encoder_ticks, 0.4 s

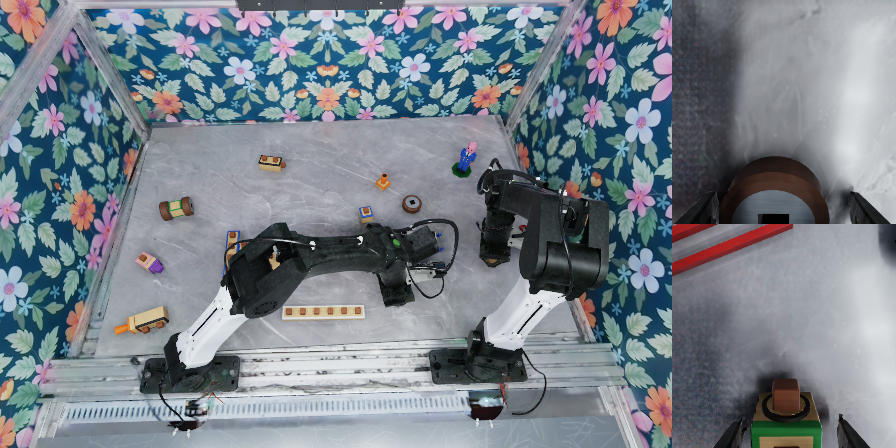R joints -13 99 55 -46 14 98, 265 -406 23, -8 -24 -97, -95 32 0, 55. L joints -67 132 101 -44 4 17, 183 -154 15, 2 -24 -97, -100 -9 0, 72. Camera -148 10 877, 51 -2 -86, -3 -100 1
1904,3180,2679,1526,2205,3159,55,1281,3547,3193,1542,2089,2245,72

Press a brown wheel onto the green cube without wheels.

1904,3180,2679,1526,2205,3158,54,1283,3547,3198,1543,2087,2248,73
